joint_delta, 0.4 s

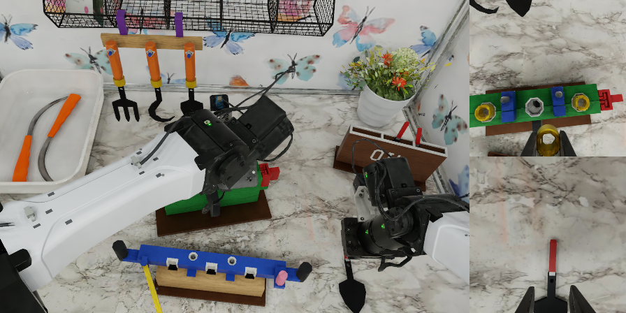R joints 6 79 47 -43 2 7, 263 -282 66, 25 0 -97, -3 -100 -1, 34. L joints -51 119 112 -60 -26 -50, 362 -25 175, 56 0 -83, 6 -100 3, 21. Camera 1 -4 698, 59 -7 -80, -3 -100 6

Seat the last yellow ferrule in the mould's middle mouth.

R500500500500500500501 L522534504499471457479
